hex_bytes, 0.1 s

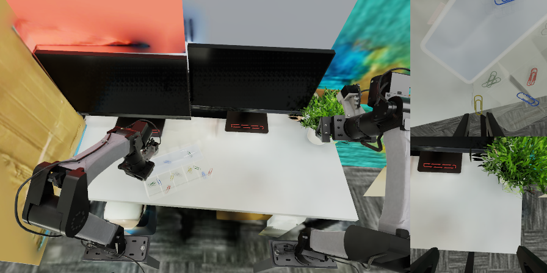R 385 517 373, 1 88 47, 100 -1 -2, 92. L -226 764 340, -1 100 -3, 92 0 -40, 20. Camera 838, 1 82 57, 100 -1 0

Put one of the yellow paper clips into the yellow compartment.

8008008008008008000007FB800803800800800C90
